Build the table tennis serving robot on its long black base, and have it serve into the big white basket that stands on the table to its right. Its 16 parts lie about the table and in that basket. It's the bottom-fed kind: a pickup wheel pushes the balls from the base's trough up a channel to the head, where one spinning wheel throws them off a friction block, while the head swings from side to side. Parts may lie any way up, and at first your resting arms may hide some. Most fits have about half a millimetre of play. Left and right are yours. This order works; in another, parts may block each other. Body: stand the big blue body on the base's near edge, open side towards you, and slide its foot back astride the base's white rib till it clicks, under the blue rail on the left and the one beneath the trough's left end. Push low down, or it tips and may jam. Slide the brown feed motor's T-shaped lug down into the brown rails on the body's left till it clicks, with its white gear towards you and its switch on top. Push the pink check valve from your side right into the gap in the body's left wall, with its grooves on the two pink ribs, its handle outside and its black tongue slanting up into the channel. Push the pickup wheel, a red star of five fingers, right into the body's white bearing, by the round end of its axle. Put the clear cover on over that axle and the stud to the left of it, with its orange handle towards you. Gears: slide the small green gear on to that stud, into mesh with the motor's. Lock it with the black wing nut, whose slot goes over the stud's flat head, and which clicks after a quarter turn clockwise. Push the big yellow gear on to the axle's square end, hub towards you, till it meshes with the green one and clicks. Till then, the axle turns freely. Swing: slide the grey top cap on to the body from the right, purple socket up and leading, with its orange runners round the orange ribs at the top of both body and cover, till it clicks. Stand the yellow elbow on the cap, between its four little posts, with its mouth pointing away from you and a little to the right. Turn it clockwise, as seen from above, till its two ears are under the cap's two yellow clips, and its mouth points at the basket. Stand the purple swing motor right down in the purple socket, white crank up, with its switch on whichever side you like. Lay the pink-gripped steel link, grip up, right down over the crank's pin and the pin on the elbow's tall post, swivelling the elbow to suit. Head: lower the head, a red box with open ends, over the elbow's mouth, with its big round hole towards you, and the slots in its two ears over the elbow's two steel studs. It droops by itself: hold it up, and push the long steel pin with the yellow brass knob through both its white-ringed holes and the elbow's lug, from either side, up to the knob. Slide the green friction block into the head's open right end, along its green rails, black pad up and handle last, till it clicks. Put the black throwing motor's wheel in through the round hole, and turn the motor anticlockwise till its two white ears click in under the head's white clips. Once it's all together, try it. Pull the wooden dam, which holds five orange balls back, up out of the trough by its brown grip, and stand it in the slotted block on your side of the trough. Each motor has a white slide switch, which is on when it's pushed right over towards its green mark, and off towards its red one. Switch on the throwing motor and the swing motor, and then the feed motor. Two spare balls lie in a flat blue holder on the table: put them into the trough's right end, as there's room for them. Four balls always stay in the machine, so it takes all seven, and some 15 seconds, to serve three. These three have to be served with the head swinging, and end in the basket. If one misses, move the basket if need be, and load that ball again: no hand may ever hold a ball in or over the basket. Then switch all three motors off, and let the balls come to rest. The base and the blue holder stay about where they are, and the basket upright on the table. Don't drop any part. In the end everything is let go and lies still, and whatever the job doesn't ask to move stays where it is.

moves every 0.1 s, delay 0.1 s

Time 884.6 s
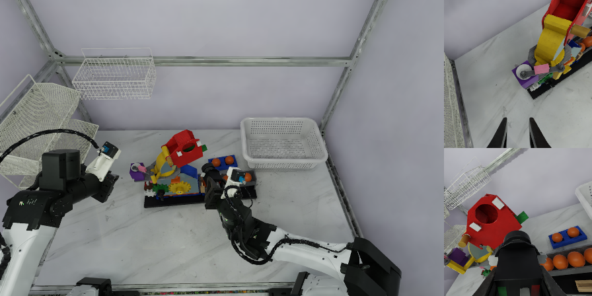C550 R492662356465509593584547527040 L421653349512569571588525461022

R461462524508494516490 L483511492489487495500
R469463518508495515490 L487509493491489496500
R483464510509497514490 L485511491490487495500
R492462504509499514490 L483513489488485494500
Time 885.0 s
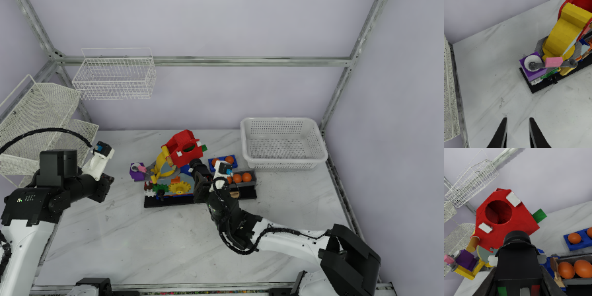C550 R482662361460509591581550531040 L416655347508574567594517470022

R495462504509500513490 L484510490489487495500
R496463504509500513490 L485511489489486495500
R496464504509500512490 L487510488489487495500
R496464504509501512490 L486511488489486495500
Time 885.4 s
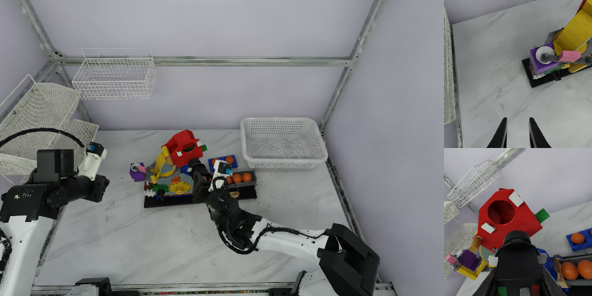C550 R482661361459508591580550532040 L412657346504579561598509482022

R497464504509501512490 L489509490491490497500
R497464504509501512490 L491508490492491497500
R497464504509501512490 L491507489492491498500
R497464504509501512490 L490507489492491498500
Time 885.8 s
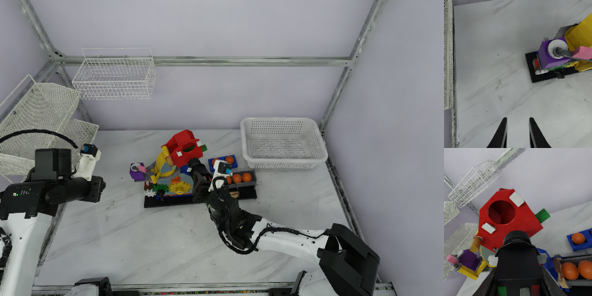C550 R482661361459508591580550532040 L409659344502582557600504491022

R497464504509501512490 L490508489492491497500
R497466504508501511490 L490508489491491497500
R498473503507501510490 L492507491492492498500
R500481502505501507490 L495505492494495499500
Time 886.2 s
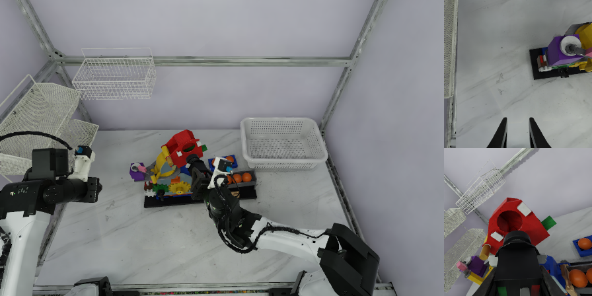C550 R481656361459503591577554534040 L407660343500584554600501498022

R501488501504501505490 L497505493495497500500
R501490501503501504490 L497504493495498500500
R501490501503501504490 L497504493496498501500
R501490501503501504490 L497503494496499501500
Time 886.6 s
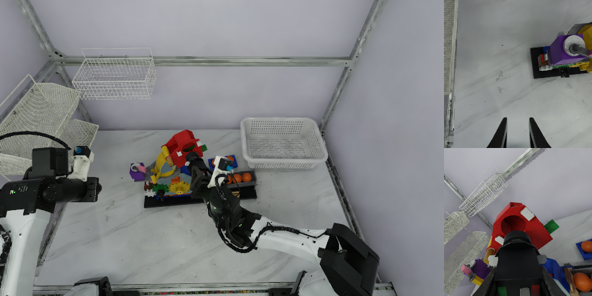C550 R481655361459501591577555534040 L407660343500585553600500501022

R500490501503501504490 L497503494496499501500
R500490501503501504490 L497503494496499501500
R500491501503500504490 L497503494496499501500
R500492501503500503490 L497503494496499501500
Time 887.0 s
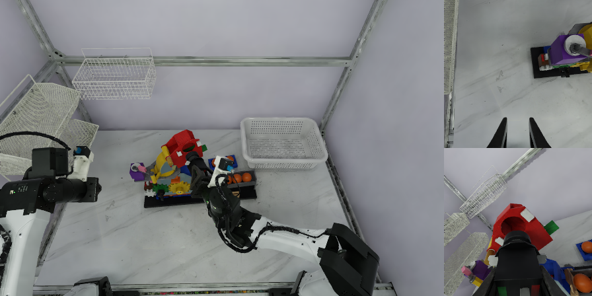C550 R481654361459500591576555534040 L406660343499585553600500501022

R500492500503500503490 L498503494496499501500
R500493500502500503490 L498503495497499501500
R500494500502500503490 L498502497
R500494500502500502490 L499502498
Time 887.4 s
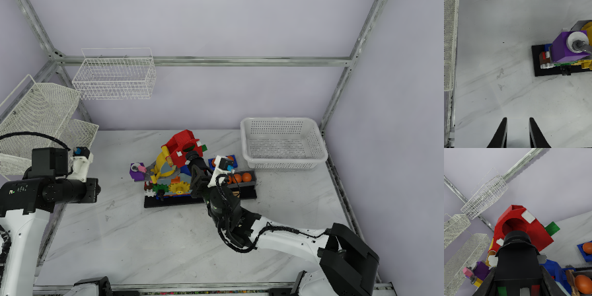C550 R481654361459499591576556534040 L406661342499586551600501502022

R500494500502500502490 L499502498
R500494500502500502490 L499502498
R500494500502500502490 L499502498
R500494500502500502490 L499502498
R500495500502500502490 L499502498
R500496500 L499501498
R500498500 L500501499
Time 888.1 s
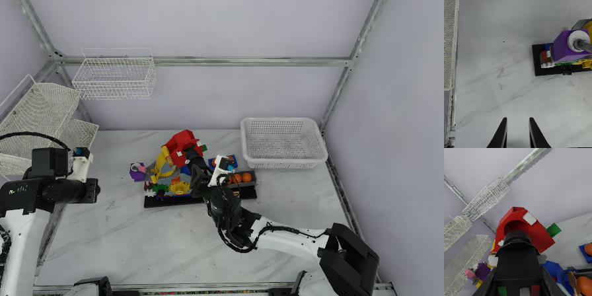C550 R481653361459498591575556535040 L406661341498586551600501502022

hold
hold
hold
hold
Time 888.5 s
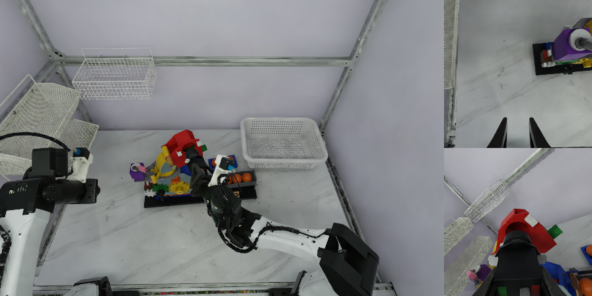C550 R481652361459497591574557535040 L406661341498586550600501502022

hold
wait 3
R499501503
R498501505
R497500507
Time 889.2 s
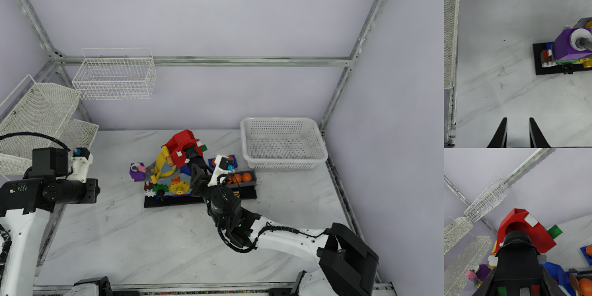C550 R481653362460497591575556535040 L406661341498587550600501502022

R496497508
R495493508
R494492508
R495493505
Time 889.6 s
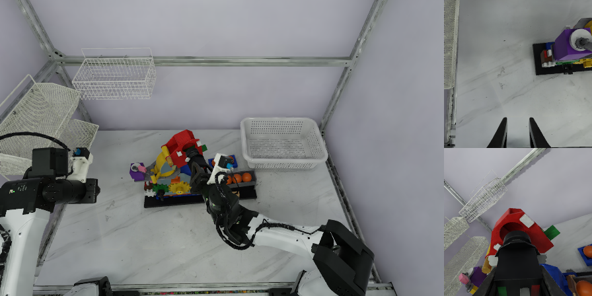C550 R481654365461498592576556533040 L406661341498587550600501502022

R496494502
R497494500
R497494500
R497494500
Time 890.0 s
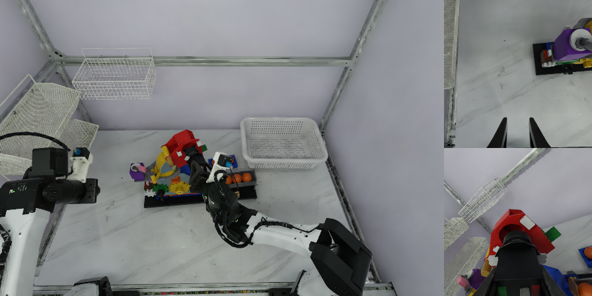C550 R480654365461498592576556533040 L406661341498587550600501502022

R497494500
R498494500
R498495500
R498496500
R498496500
R498496500
R498495500
R498496500
R498496500
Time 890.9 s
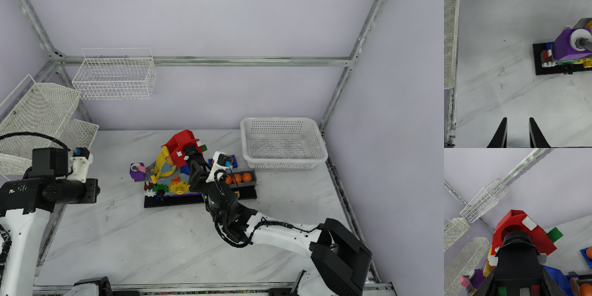C550 R480653365460497592575556534040 L406661341498587550600501502022

R499497500
R499498500
R499498500
R499498500
R499498500
R499498500
R499497500
R499498500
hold
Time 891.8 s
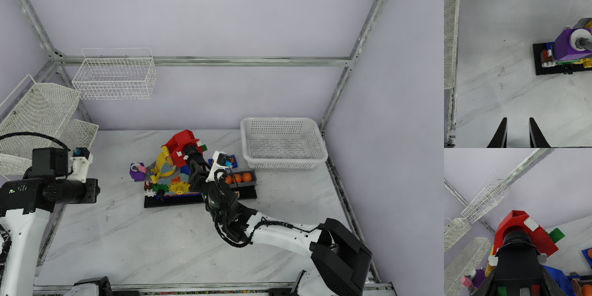C550 R479652365460497592575556535040 L406661341498587550600501502022

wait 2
R499500502
R499500504
R498500505
R498500505500501500490
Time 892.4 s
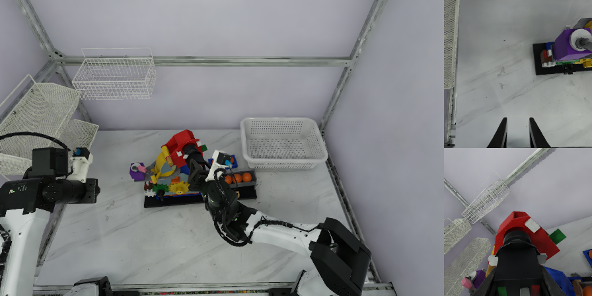C550 R479652366460497592575556535040 L406661341498587550600501502022

R498500503
hold
hold
hold
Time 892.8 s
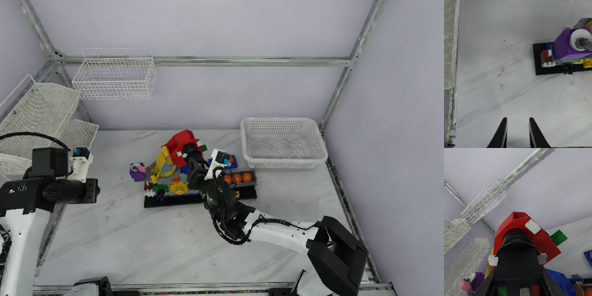C550 R478652367460497592575556535040 L406661341498587550600501502022

R500500501
R500500502
R499500503
R499500503
R499500504
R500500504
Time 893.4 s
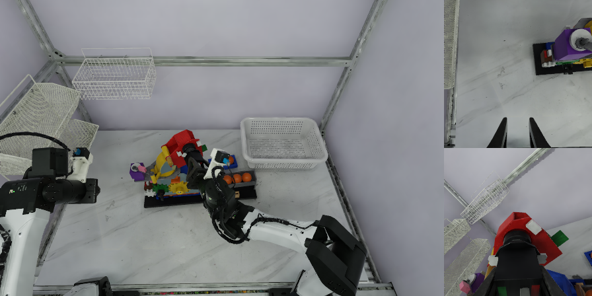C550 R478652368460497592575556534040 L406661341498587550600501502022

R500500503
hold
hold
hold
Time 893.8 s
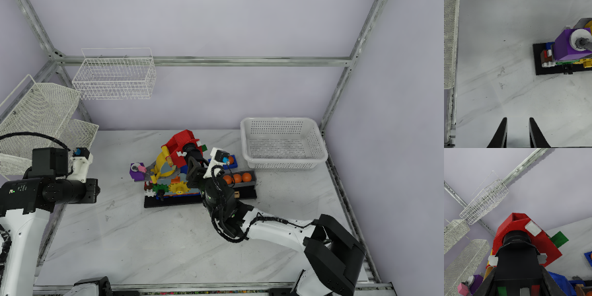C550 R478652368461497592575556534040 L406661341498587550600501502022

hold
R499500503500501500490
R497500506
R496500508
R497500508
R499500505
R498500505500501500490
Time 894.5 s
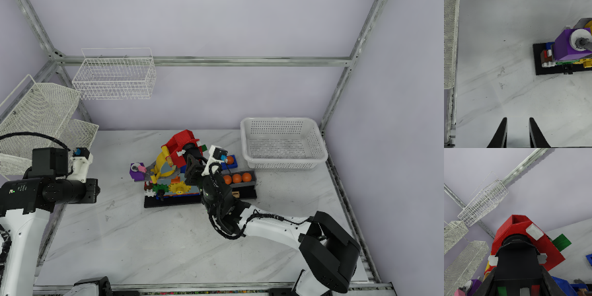C550 R477652371462497592576556533040 L406661341498587550600501502022

R497500505
R497500505
R499501503
hold
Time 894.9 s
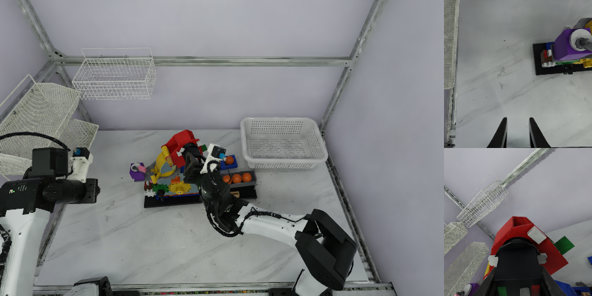C550 R476652372462497593576556533040 L406661341498587550600501502022

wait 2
R500501502
R499501504500501500490
R499501504
R499500502
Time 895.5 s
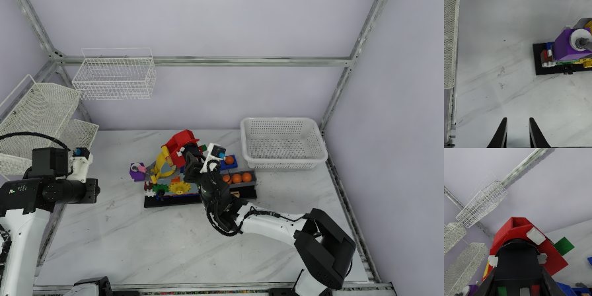C550 R475652373463497593576556532040 L406661341498587550600501502022

hold
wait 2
R501498501
R501498502
R501498502
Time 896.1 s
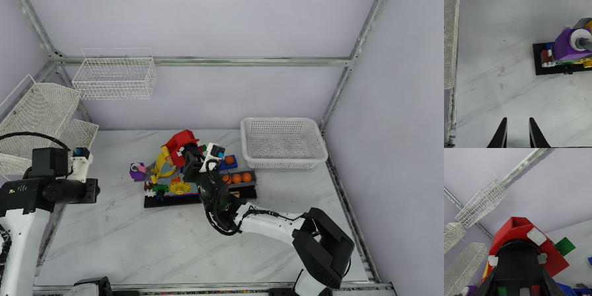C550 R475652374463497593576556532040 L406661341498587550600501502022

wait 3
R500501501
R499501502500501500490
R498501503
R498501503
